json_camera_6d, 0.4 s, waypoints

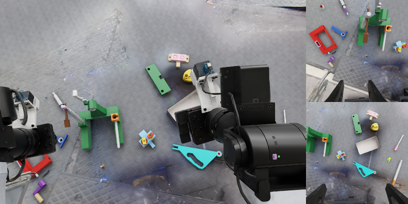R 109 28 481, -14 -10 99, 96 -26 11, 95. L -278 102 543, -6 16 98, 98 -19 9, 40. Camera 875, 0 -36 -93
{"right": {"position": [0.109, 0.028, 0.481], "rotation": [-0.245, -0.960, -0.133, 0.960, -0.260, 0.107], "gripper": 0.095}, "left": {"position": [-0.278, 0.102, 0.543], "rotation": [-0.207, -0.967, 0.147, 0.976, -0.195, 0.093], "gripper": 0.040}}

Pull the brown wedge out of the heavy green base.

{"right": {"position": [0.109, 0.028, 0.481], "rotation": [-0.245, -0.960, -0.134, 0.960, -0.260, 0.107], "gripper": 0.095}, "left": {"position": [-0.266, 0.073, 0.610], "rotation": [-0.182, -0.928, 0.325, 0.983, -0.161, 0.088], "gripper": 0.039}}
